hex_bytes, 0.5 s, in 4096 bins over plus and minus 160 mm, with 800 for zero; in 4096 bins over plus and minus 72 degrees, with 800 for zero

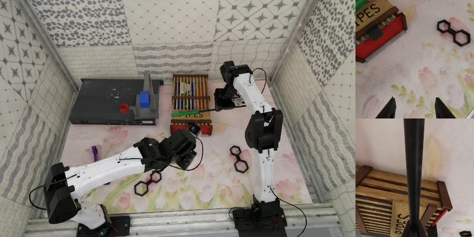R 172 801 600, -23 97 4, 18 8 -98, 8. L 26 737 352, 41 79 46, 74 0 -67, 46. Camera 928, -2 82 57, 100 2 0

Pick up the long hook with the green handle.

7E981D7F38008007EAFFF8008008008008008007FB
